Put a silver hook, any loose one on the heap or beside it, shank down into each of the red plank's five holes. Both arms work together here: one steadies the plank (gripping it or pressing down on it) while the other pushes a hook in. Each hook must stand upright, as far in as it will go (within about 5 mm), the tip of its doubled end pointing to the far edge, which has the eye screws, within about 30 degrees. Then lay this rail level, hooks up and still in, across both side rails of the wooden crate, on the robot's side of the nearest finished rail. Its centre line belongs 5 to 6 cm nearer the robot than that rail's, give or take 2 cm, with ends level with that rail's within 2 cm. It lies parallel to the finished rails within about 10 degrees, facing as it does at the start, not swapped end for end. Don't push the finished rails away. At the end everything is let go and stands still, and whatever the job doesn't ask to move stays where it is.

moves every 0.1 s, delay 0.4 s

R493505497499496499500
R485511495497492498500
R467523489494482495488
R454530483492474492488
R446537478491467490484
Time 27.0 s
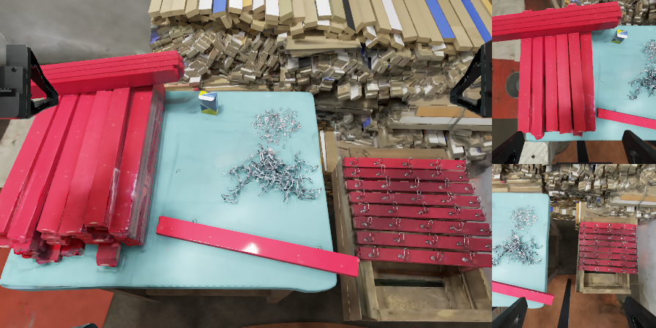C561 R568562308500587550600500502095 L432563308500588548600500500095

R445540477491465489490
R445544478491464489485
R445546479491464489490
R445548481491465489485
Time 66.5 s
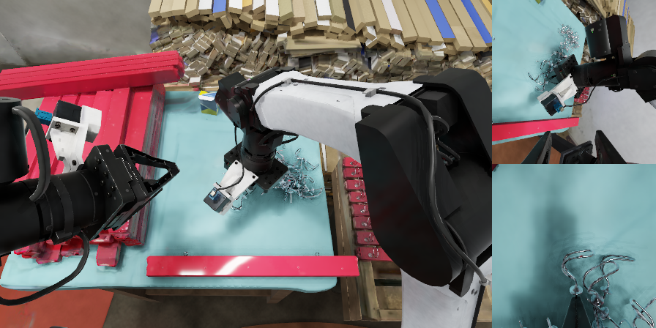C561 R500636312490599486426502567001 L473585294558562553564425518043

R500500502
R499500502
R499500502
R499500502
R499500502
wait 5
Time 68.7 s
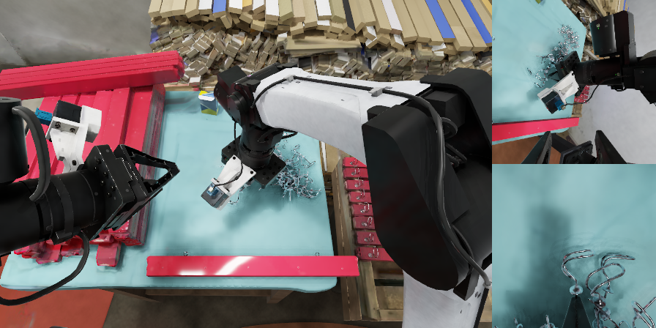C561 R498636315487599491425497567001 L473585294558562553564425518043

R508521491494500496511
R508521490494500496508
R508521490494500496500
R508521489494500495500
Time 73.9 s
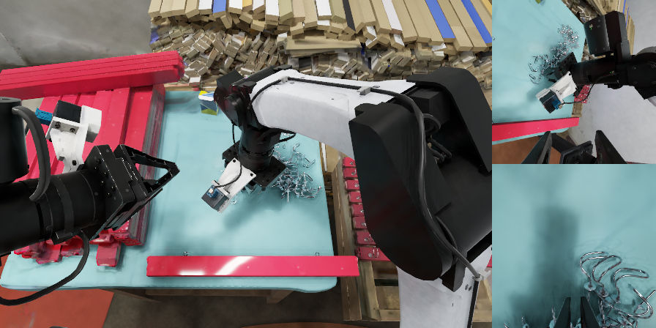C561 R499637313491598485426503567011 L473585294558562553564425518043

R493485504503500502500
R495488502503500501500
R497491501
R499494501
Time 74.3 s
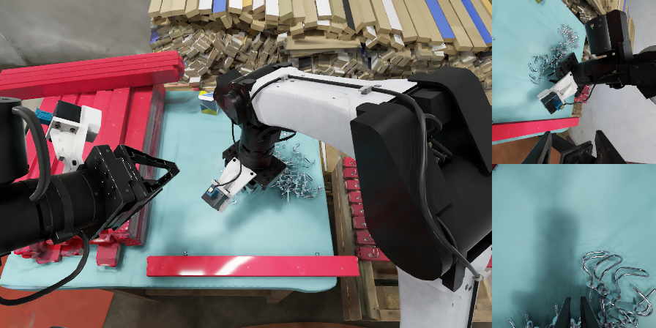C561 R499636313491598485426503567011 L473585294558562553564425518043

R500498501
hold
hold
hold
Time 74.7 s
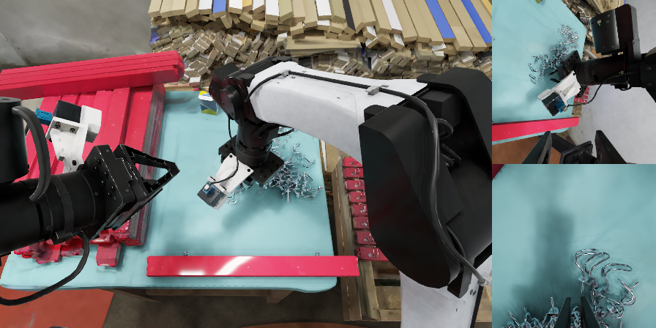C561 R497633314490599487425501566011 L473585294558562553564425518043

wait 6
R500503501
R500504502501500499500
R500507504503501498500
R500511506504501496500
R500514507505501496500
R501517506505501495500
R502520504503501496500
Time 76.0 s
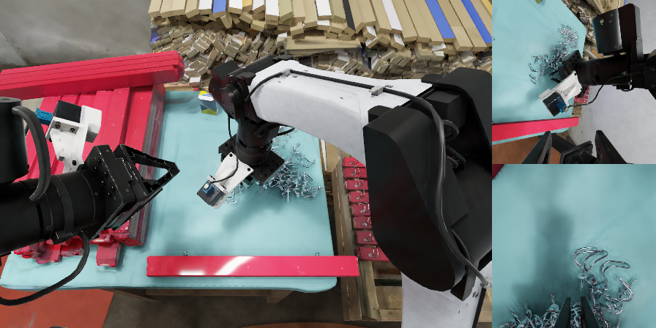C561 R498632314491599489426501567011 L473585294558562553564425518043

R502523501501501496500
R502524498499501497500
R502525496498500497500
R502523495498500498500
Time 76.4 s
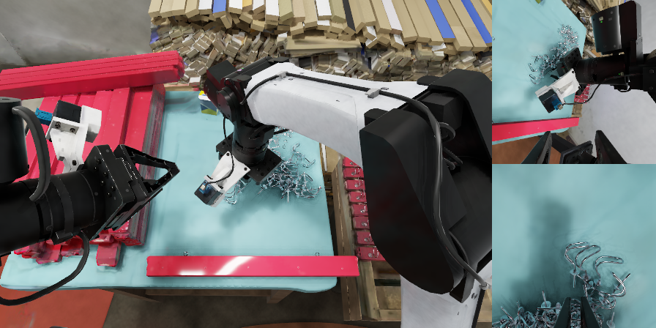C561 R497633317493600495426498567011 L473585294558562553564425518043

R502520495498500498500
R502518496
R502516496498500498500
R502516496497500498500
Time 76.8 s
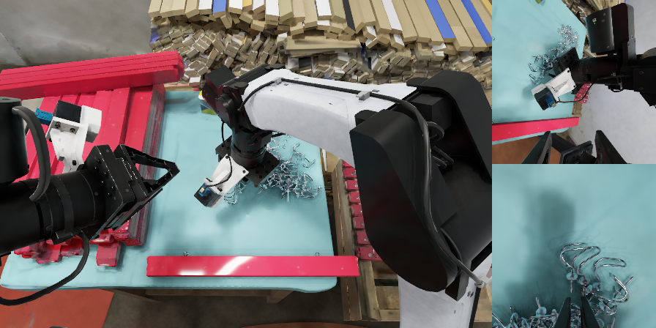C561 R497636317494600496427498568011 L473585294558562553564425518043

R503515495497500498500
R503515495497500498500
R502512495498500498500
R501507497
